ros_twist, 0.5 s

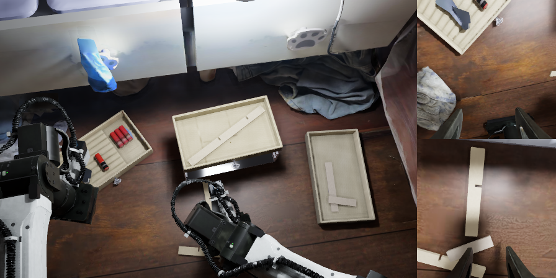R 241 -28 45, 31 0 -95, 14 -99 5, 39. L 306 266 180, -1 0 -100, -26 -97 0, 60. Camera 143 26 967, 32 -5 -95, -14 -99 0

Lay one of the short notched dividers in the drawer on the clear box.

right_twist: {linear: {x: 0.004, y: 0.019, z: -0.013}, angular: {x: 0.03, y: -0.04, z: -0.09}}
right_gripper: {position: 0.039}
left_twist: {linear: {x: 0.000, y: 0.000, z: 0.000}, angular: {x: 0.00, y: 0.00, z: 0.00}}
left_gripper: {position: 0.060}
